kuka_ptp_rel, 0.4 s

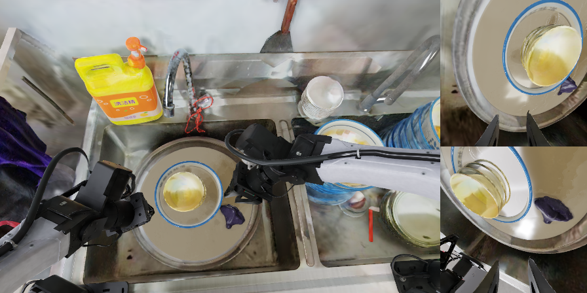R joints 57 126 88 -30 -24 79, 207 54 223, -17 52 -83, -34 -83 -45, 30. L joints -26 72 26 -28 12 -44, 180 274 204, 16 -31 -94, 26 -90 34, 28. Camera 64 119 846, 41 -6 -91, -6 -100 4

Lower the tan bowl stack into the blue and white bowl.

R: PTP_REL {A1 -0.05, A2 0.03, A3 0.03, A4 -0.03, A5 -0.10, A6 -0.05}
R: GRIP(30.3)
L: PTP_REL {A1 -0.90, A2 2.54, A3 -2.22, A4 -0.81, A5 2.75, A6 -0.50}
L: GRIP(28.4)
